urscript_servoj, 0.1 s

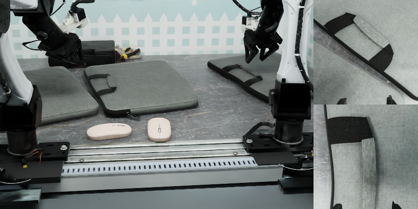R joints -9 102 73 -40 -10 -23, 407 -342 91, 39 11 -92, 26 -96 0, 45. L joints -10 60 42 -35 20 25, 267 207 142, 50 -42 -75, -64 -77 0, 39. Camera -865 74 502, 91 -7 -40, -8 -100 0
servoj([-0.1623, 1.7749, 1.2778, -0.6944, -0.1754, -0.3975]) # right
rq_move(130) # right
servoj([-0.1676, 1.0486, 0.7345, -0.6144, 0.3419, 0.4308]) # left
rq_move(146) # left

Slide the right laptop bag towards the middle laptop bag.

servoj([-0.1461, 1.8580, 1.2756, -0.6060, -0.1656, -0.3721]) # right
rq_move(129) # right
rq_move(144) # left
